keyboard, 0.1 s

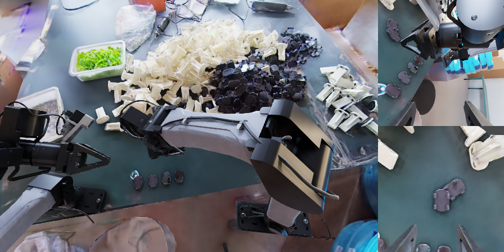R -93 569 242, -6 95 30, 97 -1 25, 56. L -232 448 155, 92 39 1, 37 -85 -38, 62. Camera 632, -3 87 48, 100 4 0

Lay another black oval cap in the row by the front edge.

R> f2
